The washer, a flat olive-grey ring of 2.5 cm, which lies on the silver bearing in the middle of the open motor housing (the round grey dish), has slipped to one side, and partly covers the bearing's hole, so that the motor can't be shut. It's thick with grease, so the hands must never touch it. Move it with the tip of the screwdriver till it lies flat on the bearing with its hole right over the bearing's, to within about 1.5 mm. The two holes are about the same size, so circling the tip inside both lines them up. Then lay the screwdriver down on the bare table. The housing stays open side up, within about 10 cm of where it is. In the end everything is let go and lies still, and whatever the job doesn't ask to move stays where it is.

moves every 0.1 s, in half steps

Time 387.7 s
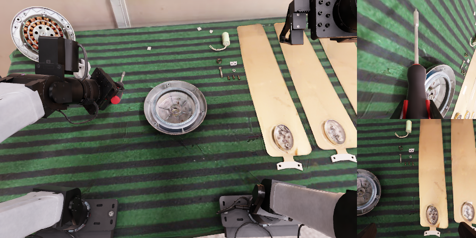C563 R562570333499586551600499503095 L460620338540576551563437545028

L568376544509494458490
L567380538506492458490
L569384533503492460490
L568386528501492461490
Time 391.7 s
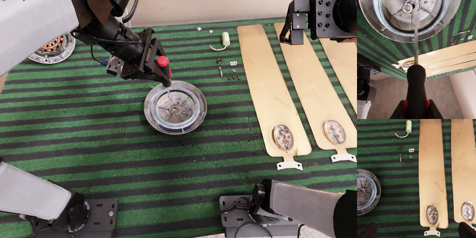C563 R562570333499586551600499503095 L495595332565576501518484597028

hold
L497504499
L497504499
L499504498
L499504498
L499504498
L497504499
L503508496497502502490
L506512494
L510516494495504503490
L512520493493506504490
L514524492493506504490
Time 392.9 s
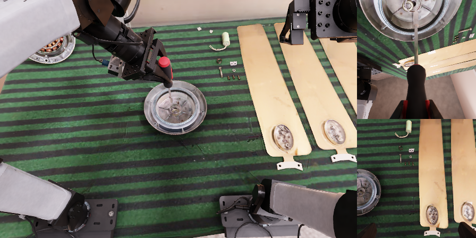C563 R562570333499586551600499503095 L496595331565576500519484597028

L515528494491506505490
L515530494491506505490
L515530494491506505490
L511526496491504505490
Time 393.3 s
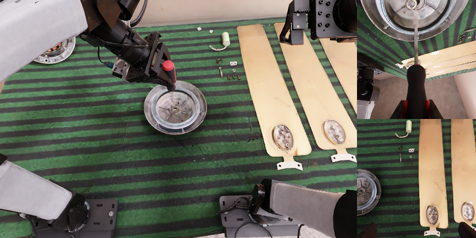C563 R562570333499586551600499503095 L498597330564577497522486597028

L507524501493504504490
L505526504493502504490
L505526504491502505490
L506526506491502505490
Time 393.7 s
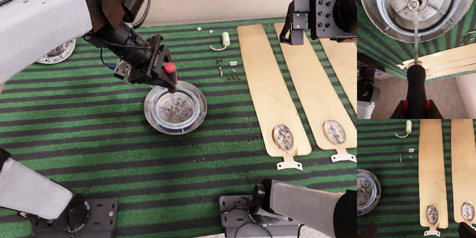C563 R562570333499586551600499503095 L498599330563577495522488597028

L505522504493502504490
L505516504
L504510503
L504510503
L504510503
